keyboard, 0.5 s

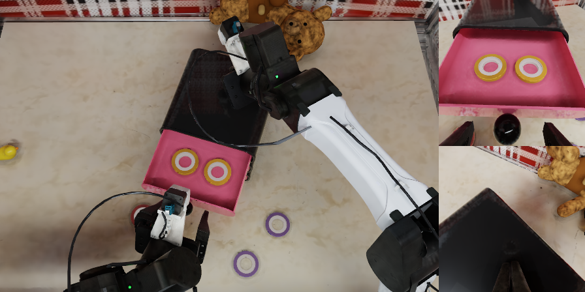R 38 688 424, -34 74 58, 86 0 51, 0. L -57 721 162, 26 53 81, 95 -1 -30, 70. Camera 885, 1 93 37, 100 -1 0

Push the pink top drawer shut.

L> d25 r9 w78 i9 l3
